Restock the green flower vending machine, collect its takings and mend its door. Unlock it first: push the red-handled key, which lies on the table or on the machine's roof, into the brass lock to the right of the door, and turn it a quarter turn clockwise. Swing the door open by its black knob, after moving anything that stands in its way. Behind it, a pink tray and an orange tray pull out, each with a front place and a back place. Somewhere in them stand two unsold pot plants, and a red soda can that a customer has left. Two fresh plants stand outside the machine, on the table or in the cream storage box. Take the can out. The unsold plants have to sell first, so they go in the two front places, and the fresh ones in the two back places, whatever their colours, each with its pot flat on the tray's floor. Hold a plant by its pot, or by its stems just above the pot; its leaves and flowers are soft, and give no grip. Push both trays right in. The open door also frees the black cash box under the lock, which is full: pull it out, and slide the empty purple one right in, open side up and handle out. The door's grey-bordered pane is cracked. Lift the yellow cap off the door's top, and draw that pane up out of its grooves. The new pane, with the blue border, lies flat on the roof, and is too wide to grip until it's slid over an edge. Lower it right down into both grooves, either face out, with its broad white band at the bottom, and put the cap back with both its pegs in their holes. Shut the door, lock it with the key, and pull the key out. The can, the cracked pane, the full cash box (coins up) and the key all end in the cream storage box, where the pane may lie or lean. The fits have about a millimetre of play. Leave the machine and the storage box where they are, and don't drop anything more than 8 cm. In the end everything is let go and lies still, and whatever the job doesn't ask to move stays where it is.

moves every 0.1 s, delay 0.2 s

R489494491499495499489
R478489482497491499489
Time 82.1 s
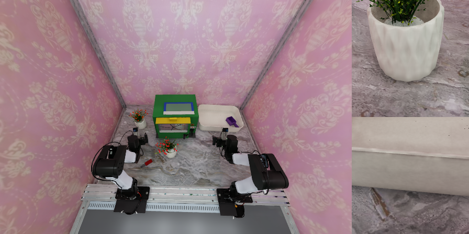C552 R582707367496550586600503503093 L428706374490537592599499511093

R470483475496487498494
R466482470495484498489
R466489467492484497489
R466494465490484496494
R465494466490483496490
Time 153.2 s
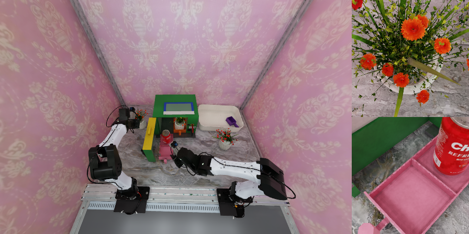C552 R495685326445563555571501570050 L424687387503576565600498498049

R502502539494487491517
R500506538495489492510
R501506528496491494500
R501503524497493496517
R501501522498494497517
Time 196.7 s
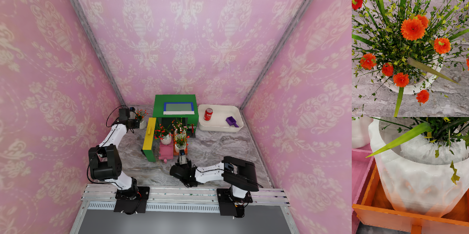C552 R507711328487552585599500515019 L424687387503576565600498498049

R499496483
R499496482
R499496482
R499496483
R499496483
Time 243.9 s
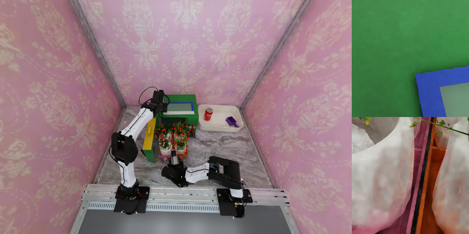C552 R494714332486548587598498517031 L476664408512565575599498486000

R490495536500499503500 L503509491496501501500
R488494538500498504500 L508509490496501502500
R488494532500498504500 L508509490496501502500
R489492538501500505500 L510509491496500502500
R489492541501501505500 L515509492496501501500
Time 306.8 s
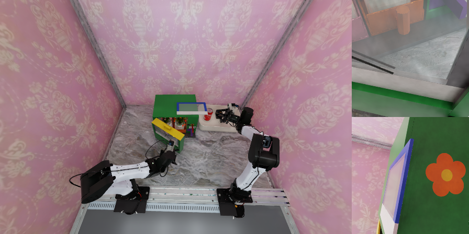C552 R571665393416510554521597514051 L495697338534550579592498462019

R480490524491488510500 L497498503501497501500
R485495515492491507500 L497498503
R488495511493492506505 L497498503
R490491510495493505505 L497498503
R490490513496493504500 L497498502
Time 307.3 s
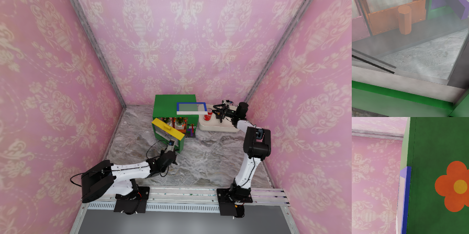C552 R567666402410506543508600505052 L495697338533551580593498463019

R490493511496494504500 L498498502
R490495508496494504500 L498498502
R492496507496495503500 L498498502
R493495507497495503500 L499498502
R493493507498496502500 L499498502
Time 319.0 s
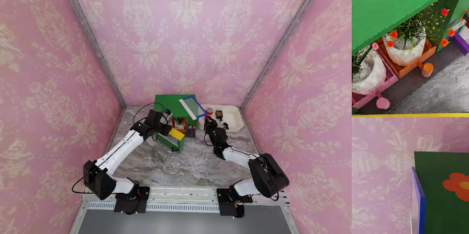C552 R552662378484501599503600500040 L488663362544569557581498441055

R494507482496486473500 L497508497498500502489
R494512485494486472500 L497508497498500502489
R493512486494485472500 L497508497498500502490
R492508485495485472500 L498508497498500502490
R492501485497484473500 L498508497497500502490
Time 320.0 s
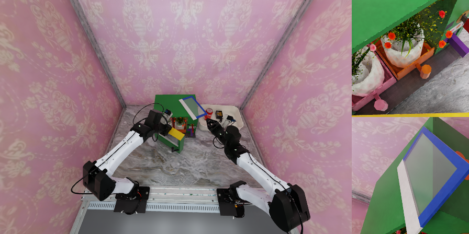C552 R550653365460516590555583510040 L488663362545568558581497441049

R496502482496485473500 L497508497497500502490
R496502482496485474500 L498507497497500502490
R498505485496489481500 L498507497497500502490
R499505486496489483500 L498507497497500502490
R499505486496490484500 L498507497497500502490
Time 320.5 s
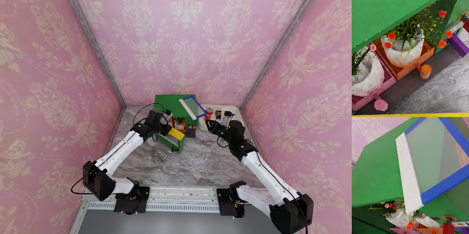C552 R547649360453530583575563520040 L488663362545568558581497441049

R499500487497491484500 L498507497497500502490
R499500491498493489500 L498507497497500502490
R498503491497493489500 L498507497497500502490
R498505490496493489500 L498507497497500502490
R497501490497492488500 L498507498497500502490
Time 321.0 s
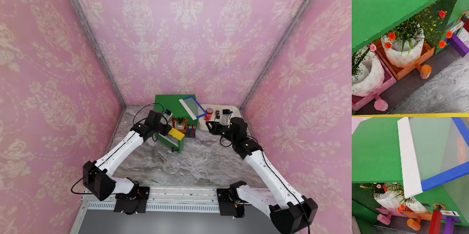C552 R547648357452539579583550526040 L488663362545568558581497441049

R498500491497492488500 L497507498497499502490
R497504493496494491500 L497507498497500502490
R497508495496496495500 L498507497497500502490
R497509496496497497500 L498507497497500502490
R497508497496498499500 L498507497497500502490
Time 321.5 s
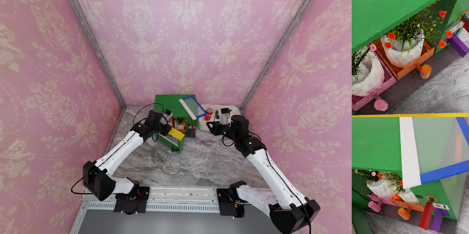C552 R547646355452545575587538532040 L488663362545568558581497441049

R497507497496498499500 L498507497497500502490
R497506498496498500500 L498507497498500502490
R497505498497498500500 L498507497497500502490
R497502499 L497507498497500502490
R498498499 L497507498497500502490
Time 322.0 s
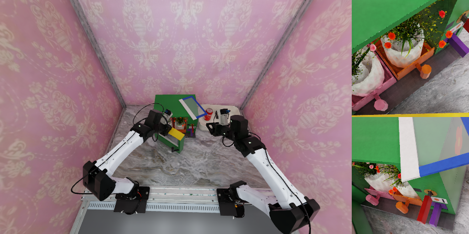C552 R547648354452548573587537532040 L488663362545568558581497441049

R499497500 L498507497497500502490
R499497500 L499507497497500502490
L499507497497500502490
L498507497497500502490
L497507497497500502490
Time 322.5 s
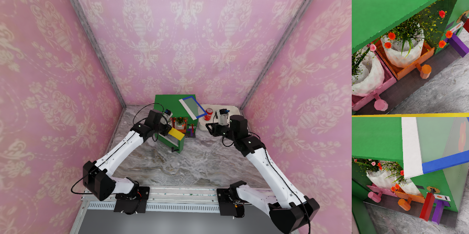C552 R547649353451549572586538533040 L488663362545568558581497441049

L497507498497500502490
L498501498497500502490
L500495498497500502490
L501488499
L500483499
L500474499
L500465500
L497455495504500498490
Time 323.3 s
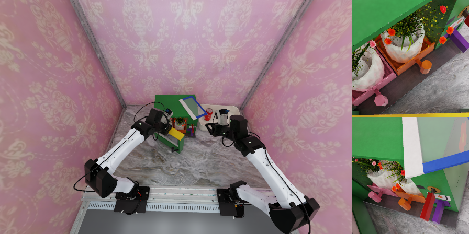C552 R546649353451549572586538533040 L488663362542572555581497441049

L494445490508499495490
R486503500501497497500 L486451479512499492490
R471505499502492494500 L481458471516499489490
R467507499502491493500 L483462472518500487490
R466506501504491491500 L485463476521500485490
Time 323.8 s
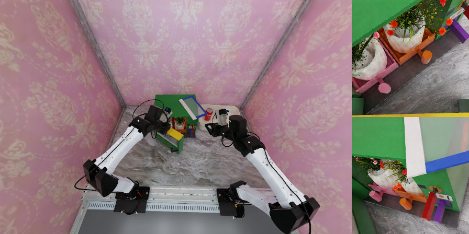C552 R544649353449550571586537535040 L485659358540575553581499441049

R466505502505491490500 L488462482523500483490
R468502502506491491500 L490463485522501484490
R468504503506491491500 L490459483524502483490
R467505503506490490500 L491457482525502482490
R468504503506491491500 L492460483524503484490
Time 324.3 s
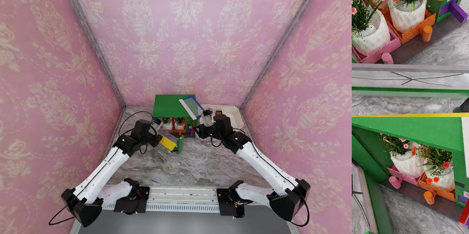C552 R527653351443555562582529550040 L474661344542568560582499443049

R466506502506490491500 L492459481524503484490
R465507501506490490500 L491459480525504484490
R467506502506490491500 L492461480523504485490
R466507502505490490500 L498460488521505488490
R469508502505490490500 L506458496518506490490
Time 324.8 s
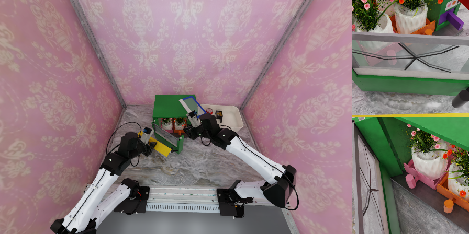C552 R512655351440558555576518563040 L465661334548554569584497445049

R469509501504490490500 L509464502514506493490
R481509499503493492500 L509465503514505493490
R487510499502495492500 L508464503514504493490
R490510499502496493500 L507464503514504493490
R487508500502496493500 L506465503514503494490
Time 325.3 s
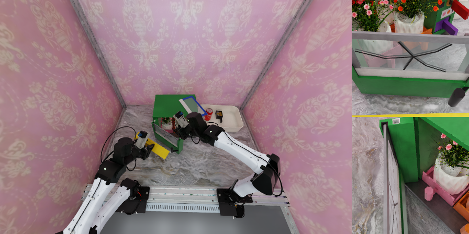C552 R498657351438561550568509573040 L464659331551548571583496444049

R488510500501496493500 L504469503512502495490
R491510500500496493500 L503474503510501496490
R494510500500497494500 L502480503507500497490
R495510500500497494500 L501487502505500498490
R494510499500497495500 L500494501
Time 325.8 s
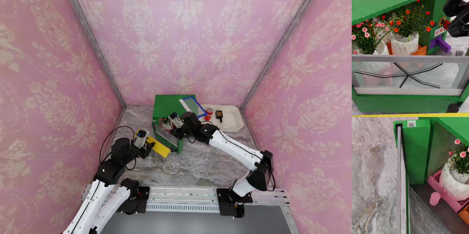C552 R493657351438563548564504577040 L466653331555539574581497441049

R494510500500497495500
R496510500500498495500
R499509500500499496500 L499502500
R501508500500499496500 L499502500
R502507500500500497500 L499502500
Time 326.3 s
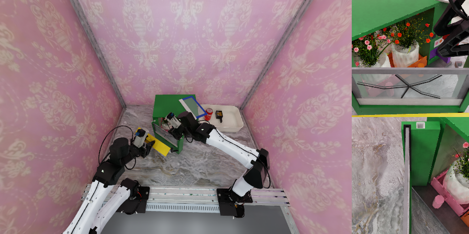C552 R490658351438564546561502579040 L466650331556535575580498441049

R502507500499500497500 L499502500
R502507501499500497500 L500502500
R502507500499500497500 L500502499
R502505501 L500502499
R501503501 L500502499
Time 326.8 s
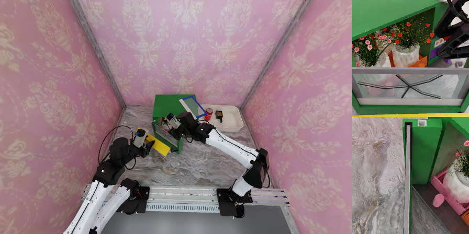C552 R490659350439565545561501579040 L466650332556535575581498441049

R501500501 L500502500
L500502500
L500502500
hold
hold
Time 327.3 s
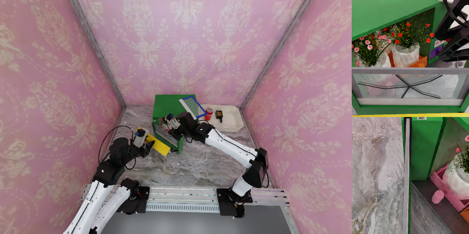C552 R490660350440566545561501579040 L466650331556535575581498441049

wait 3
R496507501
R492515502500501500500
R489522504
R488526504500503500500
R491523502
R492520501
R493515502
R493515502
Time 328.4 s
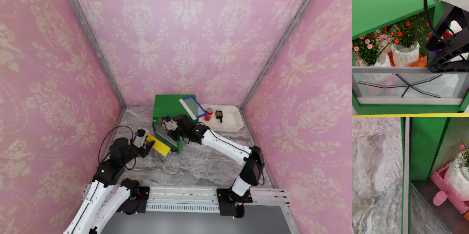C552 R487667352442567546562500579040 L466650331556535575581498441049

R493516501
R495517499
R497517498
R498517498
R498515498
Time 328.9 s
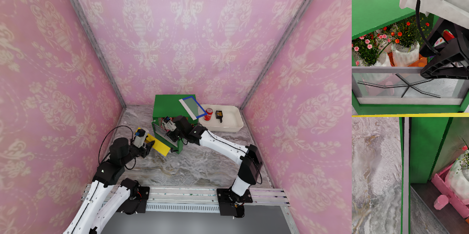C552 R486670353442566547562499578040 L466650331556535575581498441049

R498511499
R498509499
R498508498
R498508498
R499509498
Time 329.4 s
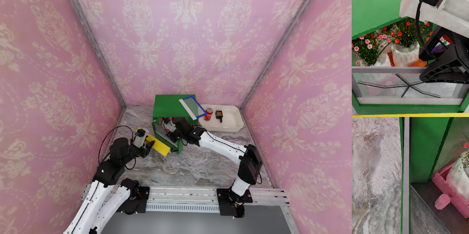C552 R485672353441566547562499578040 L466650331556535575581498441049

R499508498
R499505498
R499502499
hold
hold
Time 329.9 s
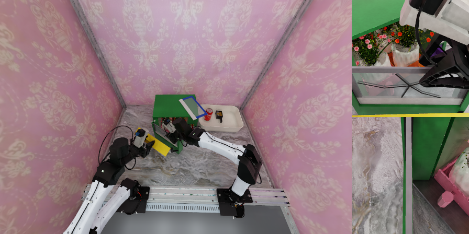C552 R485674353442567547563500578040 L466650331556535575581498441049

hold
hold
R501500500500501500461
R501500500500501500461
R501499500500500500482
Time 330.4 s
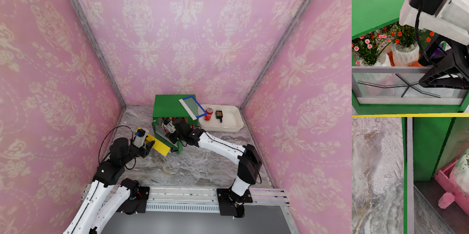C552 R485674353442566547563500578029 L466650331556536575581498441049

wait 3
R501492501
R501484500
R501474500
R500464500
R501454500
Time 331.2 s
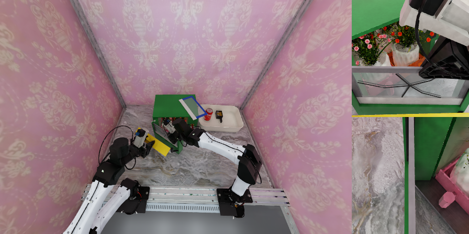C552 R485674352442567547563501578004 L466650331556536575581498441049

R502446500
R502444500
R501444500
R501446500
R501447500
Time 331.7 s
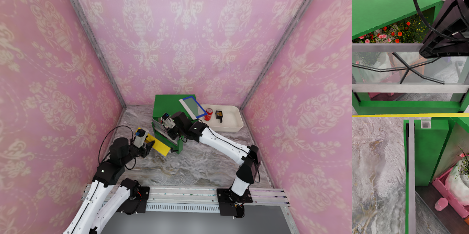C552 R485661352442568546563501578004 L466650331556536575581498441049

R501446500
R502445500502501502497
R502458499502501503497
R503472499502501503497
R502483499502501503497
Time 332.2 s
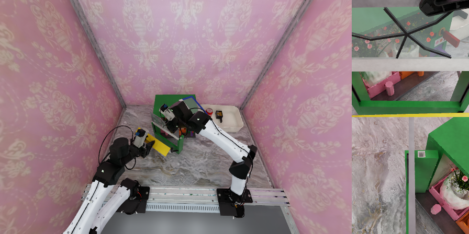C552 R484646353443569545563501578004 L466650331556536575581498441049

R500484499503500503497
R500483500503500504497
R500483500503500504497
R499483500503500504497
R499484501503500504497
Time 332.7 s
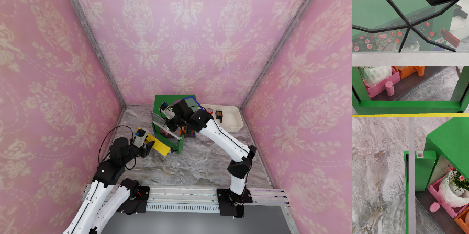C552 R485643353444569545563501577004 L466650331556536575581498441049

R498486501503500504497
R498490501502500503497
R498493501502500502497
R498493500
R498494500
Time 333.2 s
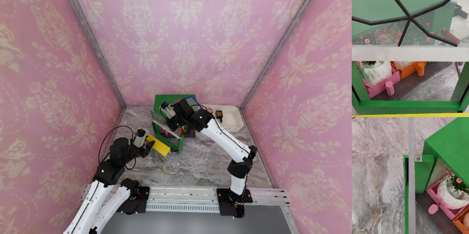C552 R485641353443568546564500577004 L466650332556536575581498441049

R498495500
R498496500
R499496500
R500497500
hold
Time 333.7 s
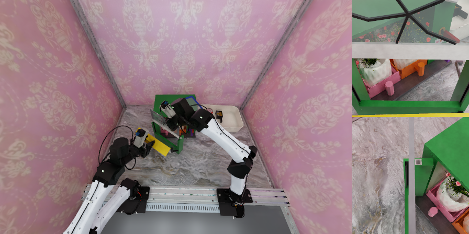C552 R485640353443567547564500577004 L466650332556536575581498441049

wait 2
R505495489
R510491479
R514488469
R518487465
R522488465
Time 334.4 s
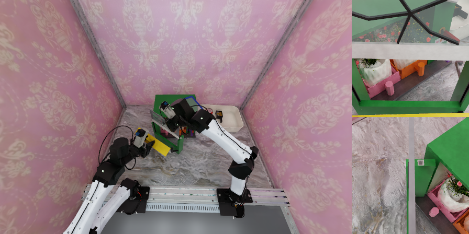C552 R485638350442566548563500577004 L466650332556536575581498441049

R526495467498501498497
R536504475497501496497
R544511483496501495497
R546513490497500494497
R547513496497499495497
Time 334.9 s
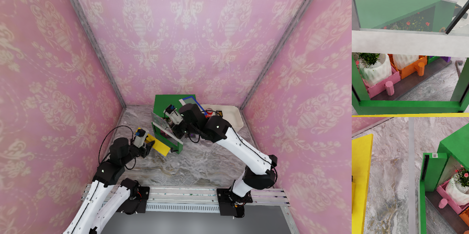C552 R492629336438562548562501579004 L466650332556536575581498441049

R546515499497497495497
R546517499497496495497
R534518497496495495497
R533519496496493495497
R534520496496492495497
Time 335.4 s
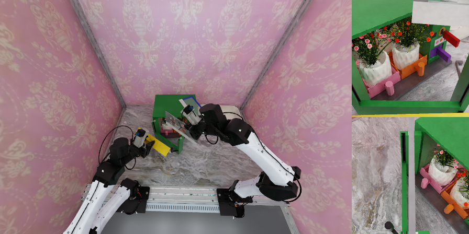C552 R511628336440562551565500576004 L466650332556536575581498441049

R540523498496492495497
R532520496496493495497
R530520495497491496497
R530522496498490496497
R536527498498490495497
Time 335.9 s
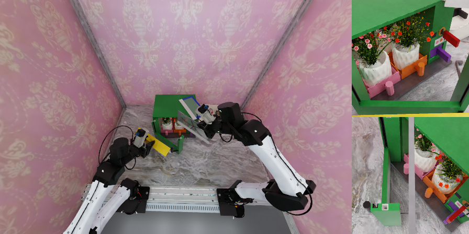C552 R527629338441562552564497577004 L466650332556536575581498441049

R529524498497491496497
R525524498498489496497
R525526499498488496497
R530529501499488496497
R524527499498489497497
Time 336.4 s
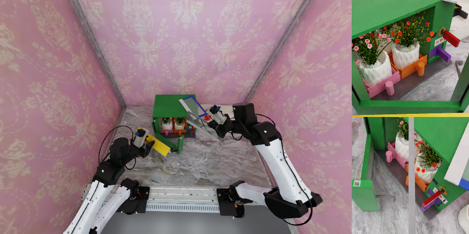C552 R542632341443562553562491578004 L466650332556536575581498441049

R521527498499488498497
R521527499500487498497
R526529502501487498497
R520526501500488499497
R518528502500487499497
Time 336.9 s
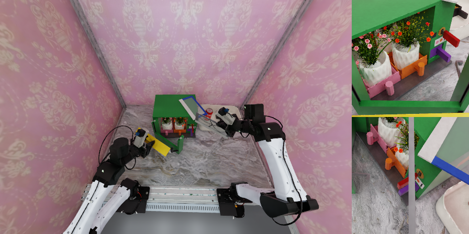C552 R556638346445563555559481579004 L466650332556536575581498441049

R518531505500486500497
R523535509500487500497
R518532507499489501497
R516529507501488502497
R517527507502487503497
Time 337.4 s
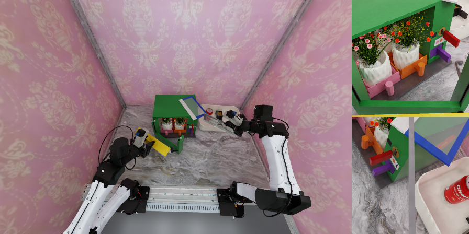C552 R570644350448563558553470579004 L466650332556536575581498441049

R524529510503488503497
R517528507501490504497
R515529507501489504497
R515527508502488505497
R521528511503488505497
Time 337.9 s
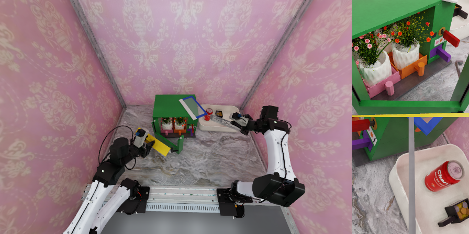C552 R583651356450562560545459579004 L466650332556536575581498441049

R515525508501490506497
R511522511501489506497
R507518515502488507497
R508518518502489508497
R508521523500489509497
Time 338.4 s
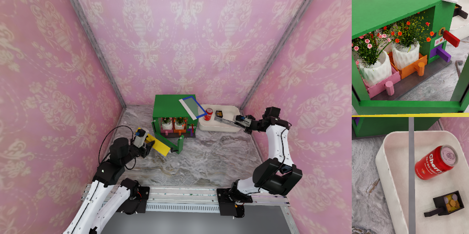C552 R593660363450562560537452580004 L466650332556536575581498441049

R504521525498489510497
R499516520497490511497
R494516518495490512497
R489515515494490513497
R487514514493490513497
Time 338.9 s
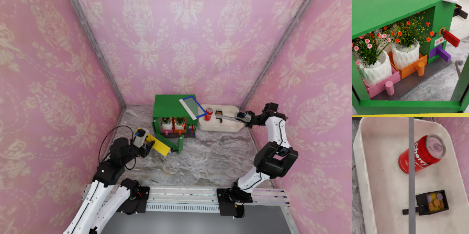C552 R601665375447561559528448580004 L466650332556536575581498441049

R485515504492492514497
R483515499490493515497
R484513497490493515497
R485512499491493514497
R485513498490494514497
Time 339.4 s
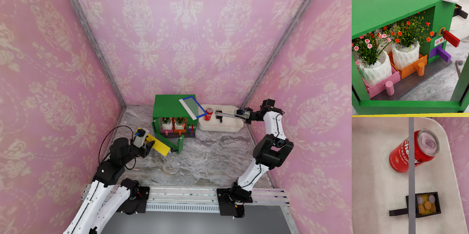C552 R604669385445562556523447581004 L466650332556536575581498441049

R484514494489494515497
R484513494489495515497
R484514493490495515497
R484514493490495515497
R484513492490495515497
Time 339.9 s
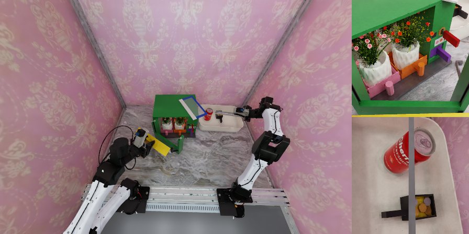C552 R604670390443562554520447582004 L466650332556536575581498441049

R484511490490496515497
R484510487490496515497
R484510486490496515497
R484509486490496514497
R484510487491496514497
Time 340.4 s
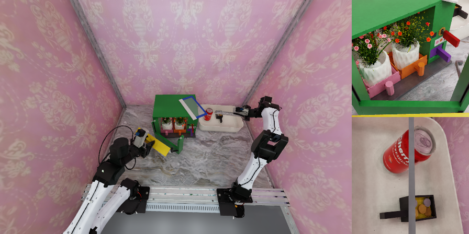C552 R605671391442562553519447583004 L466650332556536575581498441049

R485509487491497513497
R487505488493498511497
R489501489495498509497
R492501491496499507497
R495501494497500504497
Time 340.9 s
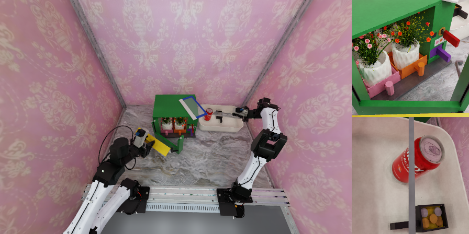C552 R602673390436560549521453586004 L466650332556536575581498441049

R498502497498500502497
hold
hold
hold
hold
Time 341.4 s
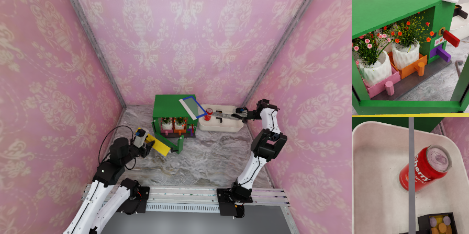C552 R600673388433558546523456587004 L466650332556536575581498441049

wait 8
R501507502498500500497
R502514504495500501497
R502522506493500501497
R502527507491500501497
R500529505490500501497
R500528504491500501497
R500528501492500500497
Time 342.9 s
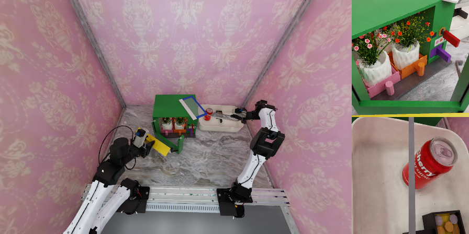C552 R601678390431558544523461589004 L466650332556536575581498441049

R501530499493501499497
R502530499495501498497
R501531499495501498497
R501529499495501498497
R501526499496501498497
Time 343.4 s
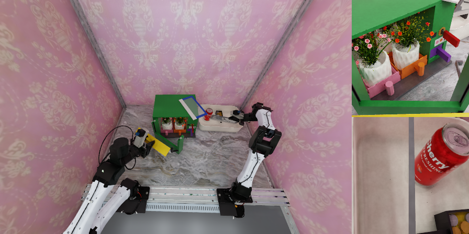C552 R601687391430559540524466591004 L466650332556536575581498441049

R502525498496501498497
R502523498495501498497
R502519498495501498497
R501519498495501499497
R501520497495501499497
